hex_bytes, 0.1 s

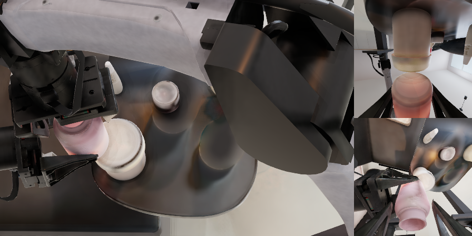R -156 549 245, 2 100 -1, 97 -1 24, 74. L -156 599 245, 96 19 22, -23 2 97, 62. Camera 1328, -4 91 41, 100 5 0

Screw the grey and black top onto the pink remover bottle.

8107F673281C8147EF2E5800800800800800800C44
